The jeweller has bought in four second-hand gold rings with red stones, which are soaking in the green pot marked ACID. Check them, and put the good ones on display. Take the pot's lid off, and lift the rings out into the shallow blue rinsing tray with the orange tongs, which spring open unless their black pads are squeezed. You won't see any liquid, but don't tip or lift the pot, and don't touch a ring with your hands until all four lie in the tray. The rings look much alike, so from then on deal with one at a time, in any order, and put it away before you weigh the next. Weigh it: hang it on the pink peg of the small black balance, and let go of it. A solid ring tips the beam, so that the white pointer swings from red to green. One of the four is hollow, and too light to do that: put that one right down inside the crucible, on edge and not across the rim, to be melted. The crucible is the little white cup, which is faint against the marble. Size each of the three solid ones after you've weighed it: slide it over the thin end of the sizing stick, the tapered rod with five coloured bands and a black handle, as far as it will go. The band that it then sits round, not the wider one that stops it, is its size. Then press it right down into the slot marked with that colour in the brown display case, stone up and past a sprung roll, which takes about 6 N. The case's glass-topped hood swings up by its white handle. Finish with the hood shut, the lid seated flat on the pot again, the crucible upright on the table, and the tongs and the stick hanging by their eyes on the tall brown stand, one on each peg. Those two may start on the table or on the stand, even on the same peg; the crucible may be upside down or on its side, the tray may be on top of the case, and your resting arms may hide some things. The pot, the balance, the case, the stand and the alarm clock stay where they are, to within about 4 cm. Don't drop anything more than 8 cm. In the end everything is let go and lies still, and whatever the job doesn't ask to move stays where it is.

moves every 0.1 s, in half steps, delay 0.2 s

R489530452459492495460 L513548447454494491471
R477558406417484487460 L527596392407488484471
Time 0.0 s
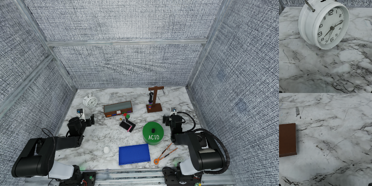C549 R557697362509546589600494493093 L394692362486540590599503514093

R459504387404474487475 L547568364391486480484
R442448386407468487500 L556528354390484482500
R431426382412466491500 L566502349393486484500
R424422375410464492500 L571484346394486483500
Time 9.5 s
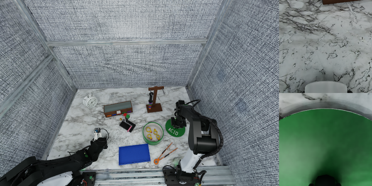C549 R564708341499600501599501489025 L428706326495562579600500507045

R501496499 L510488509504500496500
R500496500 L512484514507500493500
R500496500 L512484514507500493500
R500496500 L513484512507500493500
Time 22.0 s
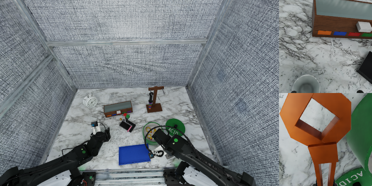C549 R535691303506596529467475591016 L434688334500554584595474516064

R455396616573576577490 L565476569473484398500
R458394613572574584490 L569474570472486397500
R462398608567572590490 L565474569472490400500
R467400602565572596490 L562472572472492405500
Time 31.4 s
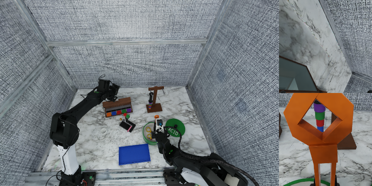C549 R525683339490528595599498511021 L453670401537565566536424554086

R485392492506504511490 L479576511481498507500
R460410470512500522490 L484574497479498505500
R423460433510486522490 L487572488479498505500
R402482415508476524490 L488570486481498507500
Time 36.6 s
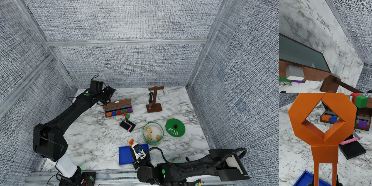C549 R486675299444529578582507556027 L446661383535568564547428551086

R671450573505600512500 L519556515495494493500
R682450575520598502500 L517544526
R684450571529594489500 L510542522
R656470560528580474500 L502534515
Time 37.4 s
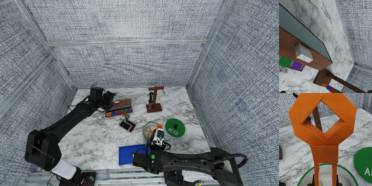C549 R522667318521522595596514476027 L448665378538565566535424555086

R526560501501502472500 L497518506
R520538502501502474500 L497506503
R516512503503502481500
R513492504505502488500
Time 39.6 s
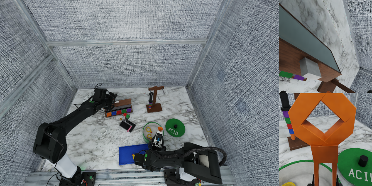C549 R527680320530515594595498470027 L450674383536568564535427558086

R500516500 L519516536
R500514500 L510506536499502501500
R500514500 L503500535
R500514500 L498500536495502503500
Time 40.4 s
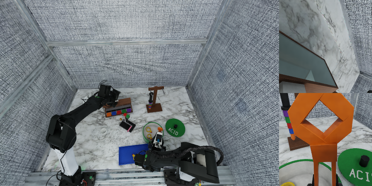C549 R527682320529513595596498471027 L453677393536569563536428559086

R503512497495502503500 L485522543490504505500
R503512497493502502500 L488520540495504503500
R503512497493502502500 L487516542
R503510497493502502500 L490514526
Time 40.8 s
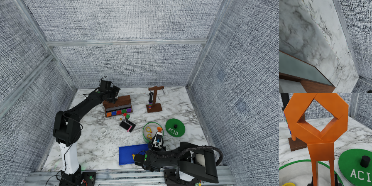C549 R527682320529512595596499471027 L452677402535570562536429560086

R503510497493502502500 L492510512
R503510497493502502500 L493510499
R504510498 L494510497
R503508497 L494510497
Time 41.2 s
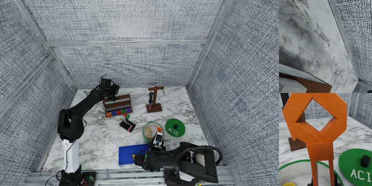C549 R527682320529512595596499471027 L451678406534570562536429561086

R503508497 L494510497
R503508497 L494510497
R503508497 L497510497
R503508497 L500508497
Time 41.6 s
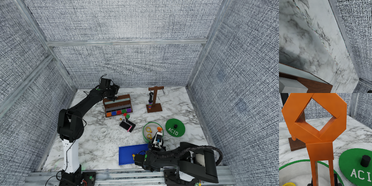C549 R527682320529512595596500471027 L451678406535571561537430560086

R503508497 L501504499
R503508497
R503508497
R503508497
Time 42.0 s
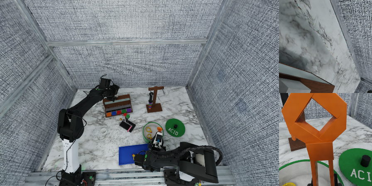C549 R527682320529512595596500471027 L450678406535572561538430561086

R503508497
R503508497
R503508497
R503508497
R503508497
R503508497
R503508497
R503508497
R503508497
R503508497
R503508497
R503508497
R500486500494498489500 L494492486
R497462503495496479500 L489482471496502502500
R489440509486496474500 L478460453
R478418515484494473500 L468438434495502503500
R460414529465482488500 L461412430499500501500
R451422537448472501500 L461386441507500498500
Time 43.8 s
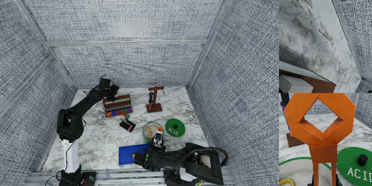C549 R527680320530518594595494471026 L449678404535573559539432562086

R444426547446446516500 L472400462513500498500
R432428552452420524500 L483430474510500498500
R440432548478402515500 L493464483506500500500
R447428544506392508500 L495480488
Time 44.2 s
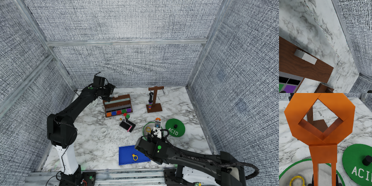C549 R524671326519545588598494482026 L445667397534573559538432562086

R466452532527408500500 L497478489
R484464523540426498500 L497476492506502500500
R495484512537460504500 L497474492507502501500
R505496507532490512500 L498470496508502500500
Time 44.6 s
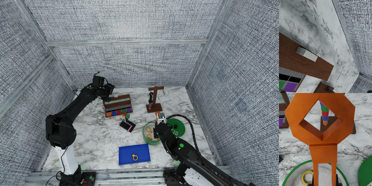C549 R525670331483554582598502519026 L444667396534574558538432563086

R501508499525500511500 L499474499507500498500
R501518496520504510500 L499486501
R497490503520504510500 L499498504
R496464513523506510500 L499504504
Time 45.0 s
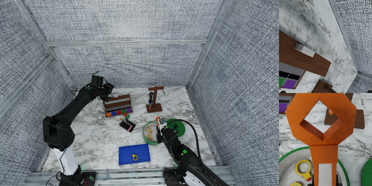C549 R527682329475554581596500529026 L444663394535572560538431561086

R498444523525508511500 L500502506
R498444523523506510500 L500502506
R498444523523506510500 L500502506
R498446520523506510500 L499502504
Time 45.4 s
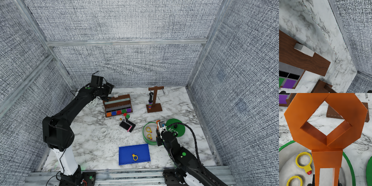C549 R527686327474554580595501530026 L444663394535572560538431561086

R498448520522506509500 L500504503
R499460516516506506500 L500504503
R498472511510502504500 L501504501
R496482504506500503500 L501504501
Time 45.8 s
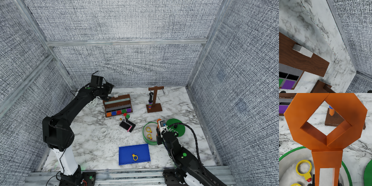C549 R527682329474548584596501528026 L444663395535571561538430560086

R497486503 L501506501
R496492502 L501504501
R496492502 L501504501
R497494500 L501504501
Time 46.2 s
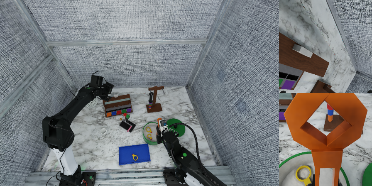C549 R527680330475545586596502527026 L444663395535571561538430560086

R499494501 L500504500
L501504501
L501504501
L500504500
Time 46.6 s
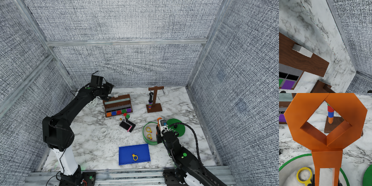C549 R527679330475544586596502527026 L444663395535571561538430560086

hold
hold
hold
R500514494491498492500
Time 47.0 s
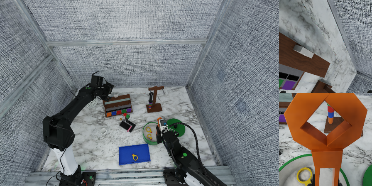C549 R527679330474544586596502527026 L444663395535572560538430561086

R501526487481498483500
R502526489484498485500
R502532489488500489500
R509542487491500492500
R509548484493500493500
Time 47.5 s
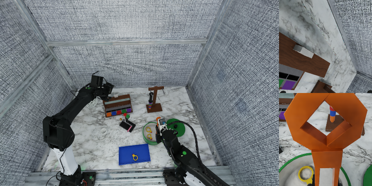C549 R526679330475548584596500529026 L444663395535572560538430561086

R511546485493502493500
R509540487493502493500
R507526493496502496500
R508524494496502496500
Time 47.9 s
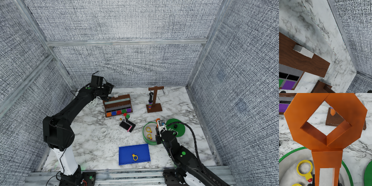C549 R526682329475551583596499529026 L444663395535572560538430561086

R510524492496502496500
R510524492496502496500
R508522494496502496500
R507516495
R505514497
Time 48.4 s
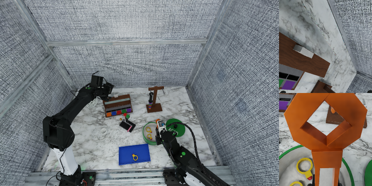C549 R526683328475551582595499530026 L444663395535572560538430561086

R504510498
R503504500
hold
R501502499500500500474
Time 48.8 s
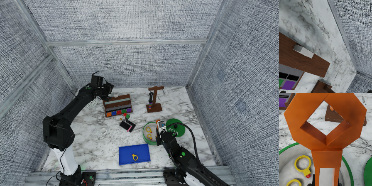C549 R527685328476552582596498529026 L444663395535572560538430561086

R500502500500500500474
R500502500500500500479
R501502499499500499480
R501502499500500500479
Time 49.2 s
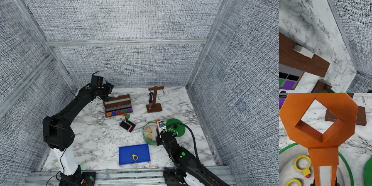C549 R527685328476552582596498529021 L444663395535572560538430561086

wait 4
R499478504496498496490
R496454507491496492490
R491412519494494495490
R485378532
R454384518504480504490
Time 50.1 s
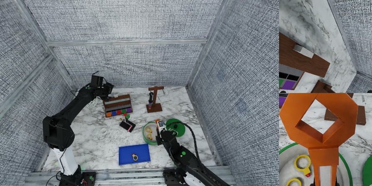C549 R527682328477554581596497529021 L444663395535572560538430561086

R426404498506464505490
R387446461503442505490
R356468435503424505490
R343480418503416508490
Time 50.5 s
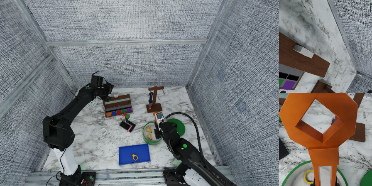C549 R521668331470554579593498536021 L444663395535572560538430561086

R340480412505416510490
R341476411508418515490
R341474408511418518490
R343474405514422521490
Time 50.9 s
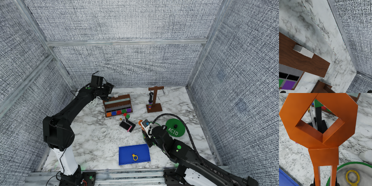C549 R500671319443557559571499570021 L444663395535572560538430561086

R345474401514424523490
R355480402515430525490
R366482407515438525490
R396490430514454523490
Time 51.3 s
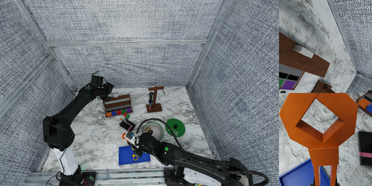C549 R478675303424557533539500592021 L444663395535572560538430561086

R421500450510468522490
R451508477507482519490
R470518486505488515490
R481518491503492511490
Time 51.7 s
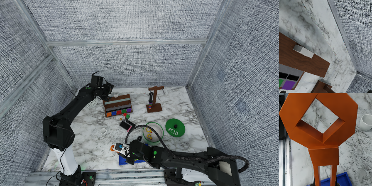C549 R465682293418555517519498598021 L444663395535572560538430561086

R485516489502492507490
R484498491502492510490
R488500489500492506490
R492500488500492503490
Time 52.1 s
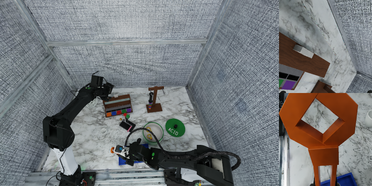C549 R464687293417553517519498598021 L444663395535572560538430561086

R492502488499492501490
R492502488499492501490
R494502489499492501490
R495502488500494500490
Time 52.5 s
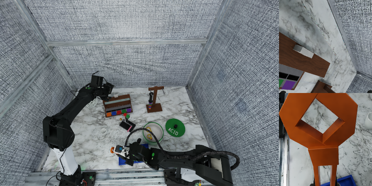C549 R463687293416552517518498598021 L444663395535572560538430561086

R498502490
R498502493
R500502497
hold
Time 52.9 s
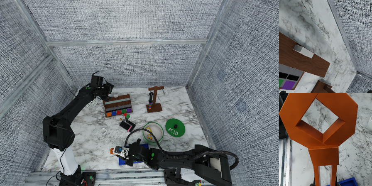C549 R463687292415551515516498599021 L444663395535572560538430561086

hold
R501502499499500499514
R501502499499500499507
R501502499499500499506
R499496501
R499492504
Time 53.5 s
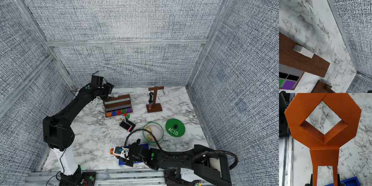C549 R463688291416552513515498599031 L444663395535572560538430561086

R499492504
R499494504
R499492504
R499492504
R509478502500502494500
R518462500496504486500
R520430510497508492500
R514404521499510501500
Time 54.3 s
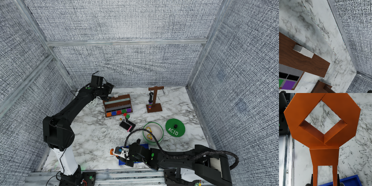C549 R464688291417554513515499599030 L444663395535572560538430561086

R544416553499526507500
R575434581499540507500
R605454605499554507500
R618466611502560507500
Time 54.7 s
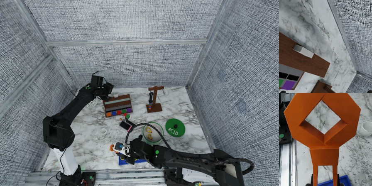C549 R467674294416552518520499598030 L444663395535572560538430561086

R625484610502564504500
R628490609502566504500
R627490604503566505500
R627488601506566508500
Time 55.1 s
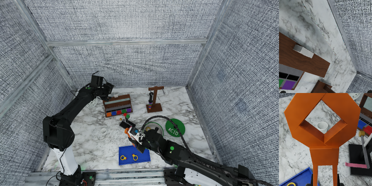C549 R485666311423546544549499587030 L444663395535572560538430561086

R608500581506556508500
R590508565506548508500
R556528537506530508500
R532534521510518509500
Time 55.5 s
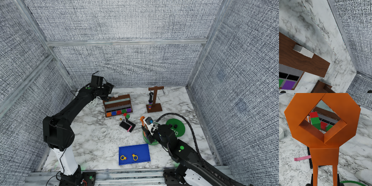C549 R504665326440542568574499567030 L444663395535572560538430561086

R519550506507508507500
R517560499503506503500
R510530504504506504500
R505502510507504507500
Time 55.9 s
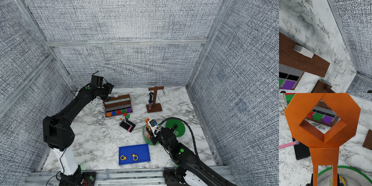C549 R510676326446545571579499561030 L444663395535572560538430561086

R499476516510504509500
R499476513510504509500
R501480511509504508500
R501484511507504507500
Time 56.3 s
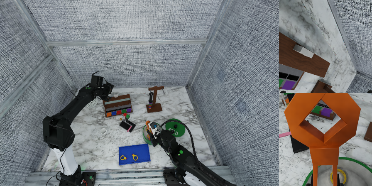C549 R511680326447546571580499560030 L444663395535572560538430561086

R502486510506504505500
R502492507504504504500
R503498503
hold
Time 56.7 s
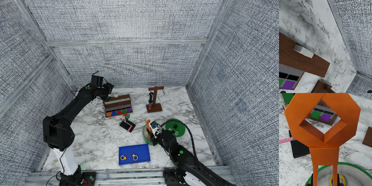C549 R511678327446542573580499560030 L444663395535572560538430561086

hold
hold
hold
hold
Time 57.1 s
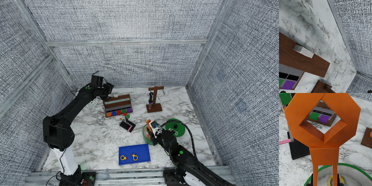C549 R511678327447541574581499559030 L444663395535572560538430561086

R500506500501500501500
R500512500503502503500
R501520499
R501520499
R501524496500500500500
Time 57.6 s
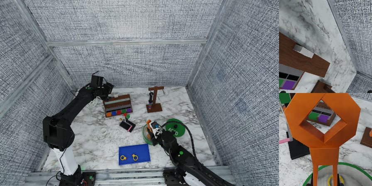C549 R512680327447540575581499558030 L444663395535572560538430561086

R500526494
R500520494
R497510497
R494498500
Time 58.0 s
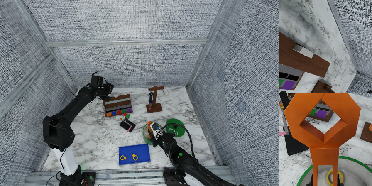C549 R513684326448541575582499557030 L444663395535572560538430561086

R494498500
R496500499
R496502499
R496502499
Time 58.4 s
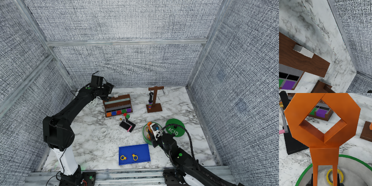C549 R513684326448540575582499557030 L444663395535572560538430561086

R497502497
hold
hold
hold
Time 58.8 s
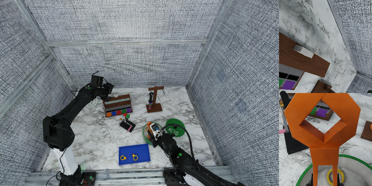C549 R513685326448540575582499557030 L444663395535572560538430561086

hold
R500500500499498499470
R500500500499498499470
R500500500499500499479
R500500500499500499479
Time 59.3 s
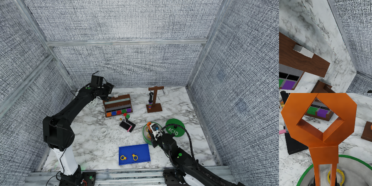C549 R513685326448540575582499557021 L444663395535572560538430561086

R500500500499500499479
hold
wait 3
R501482501493500493490
R503466500487500488490
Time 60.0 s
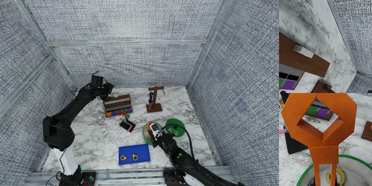C549 R513685326448541575582499558021 L444663395535572560538430561086

R502424513489506498490
R503396521492514506490
R485416505487524521490
R465440485482530532490
